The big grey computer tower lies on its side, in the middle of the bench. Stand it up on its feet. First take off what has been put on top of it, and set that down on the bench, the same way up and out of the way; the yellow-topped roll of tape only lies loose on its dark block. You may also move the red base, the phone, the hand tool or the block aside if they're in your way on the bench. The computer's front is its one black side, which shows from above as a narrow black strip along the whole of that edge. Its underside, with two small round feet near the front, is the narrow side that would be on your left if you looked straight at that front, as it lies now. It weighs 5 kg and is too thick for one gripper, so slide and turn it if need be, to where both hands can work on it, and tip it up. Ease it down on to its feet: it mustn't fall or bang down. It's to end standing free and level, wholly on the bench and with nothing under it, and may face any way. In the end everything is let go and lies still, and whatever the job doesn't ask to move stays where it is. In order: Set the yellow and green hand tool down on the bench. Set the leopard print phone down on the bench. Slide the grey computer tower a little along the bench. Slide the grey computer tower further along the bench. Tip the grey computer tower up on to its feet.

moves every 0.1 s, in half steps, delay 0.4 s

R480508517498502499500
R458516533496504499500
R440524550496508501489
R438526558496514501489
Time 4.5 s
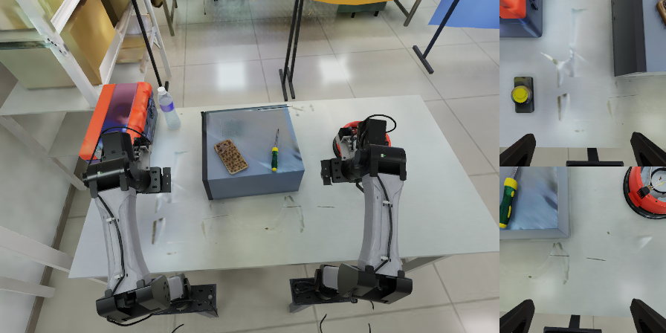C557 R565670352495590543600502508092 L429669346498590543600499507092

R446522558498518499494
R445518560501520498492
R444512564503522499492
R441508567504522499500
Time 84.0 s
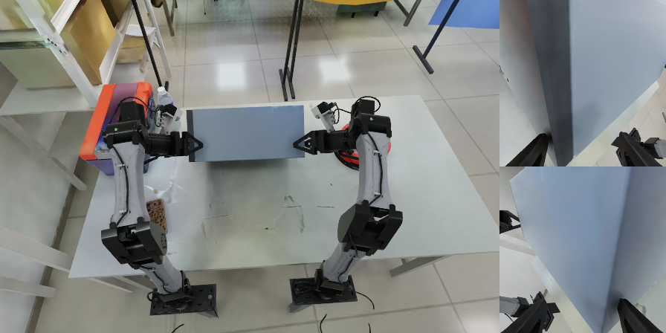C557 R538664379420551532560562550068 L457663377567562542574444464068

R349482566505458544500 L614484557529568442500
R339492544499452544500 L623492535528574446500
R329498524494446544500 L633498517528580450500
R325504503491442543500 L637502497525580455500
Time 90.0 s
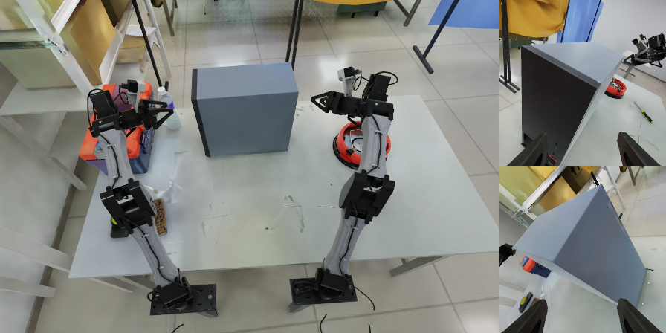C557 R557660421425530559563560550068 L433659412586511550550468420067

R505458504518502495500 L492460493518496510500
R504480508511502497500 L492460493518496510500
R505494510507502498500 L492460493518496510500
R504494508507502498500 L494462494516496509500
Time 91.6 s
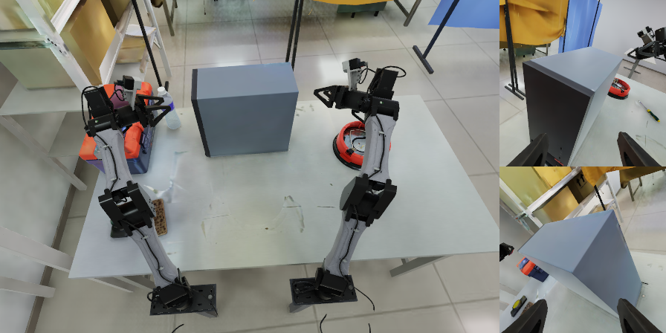C557 R557650420426525563565551556068 L432653411585510551552477418067

R504504508 L496510505
R506504508 L498510506
R506504508 L498510506
R503504509 L496510505
R503504509 L496510505
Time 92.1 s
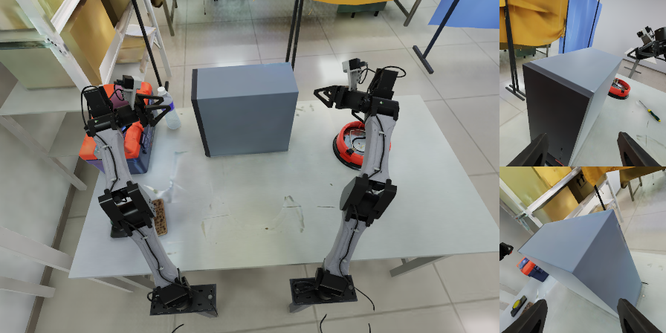C557 R557651420426525563565551556068 L432652411585510551552477418067

R503504509 L498510506
R504504508 L498510506
R504504508 L498510506
R503504509 L496510505
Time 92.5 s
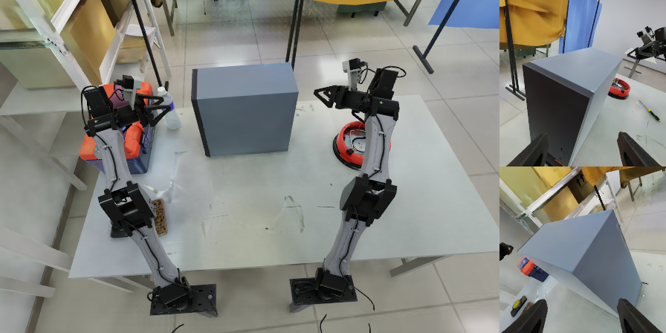C557 R557651420426525563565551556068 L432652411585510551552477418067

R503504509 L496510505
R504504508 L498510506
R503504509 L498510506
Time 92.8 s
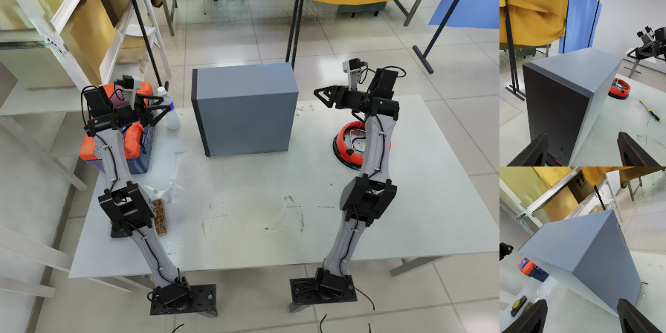C557 R557651420426525563565551556068 L432652411585510551552477418067

done
